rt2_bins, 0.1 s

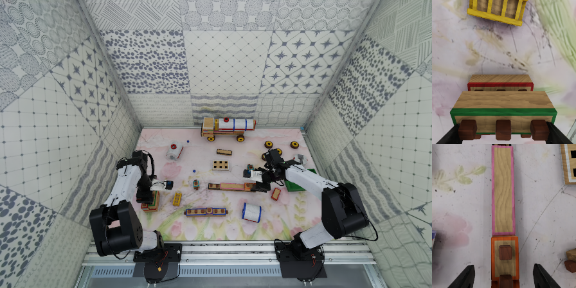R 286 -132 78, 11 52 -85, 99 -9 8, 55. L 221 357 105, -4 -1 -100, -99 -10 4, 77. Camera -112 59 894, 63 -1 -78, -1 -100 0

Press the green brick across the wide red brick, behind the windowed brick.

0 128 128 128 128 128 128 94 128 128 126 128 128 128 149
